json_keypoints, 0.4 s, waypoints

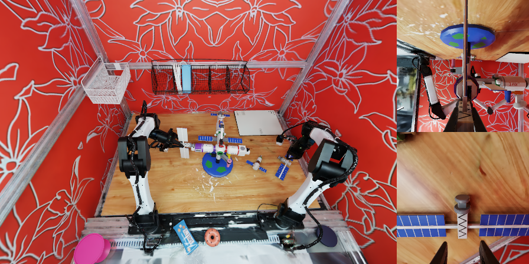R 319 -447 73, 7 7 -100, 76 -65 1, 37. L 343 165 170, -13 -86 -49, 99 -13 -3, 16. Camera -148 96 863, 64 -2 -77, -3 -100 1
{"right": {"points": [311.3, -455.2, 192.1, 297.5, -428.1, 72.5, 341.1, -465.5, 72.8]}, "left": {"points": [358.5, 268.1, 229.0, 360.8, 162.2, 169.9, 325.3, 166.9, 171.1]}}

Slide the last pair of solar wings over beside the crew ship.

{"right": {"points": [311.7, -455.0, 192.6, 298.0, -427.7, 73.0, 341.8, -465.3, 73.3]}, "left": {"points": [358.3, 270.7, 234.7, 355.1, 164.4, 178.3, 335.2, 166.8, 178.4]}}
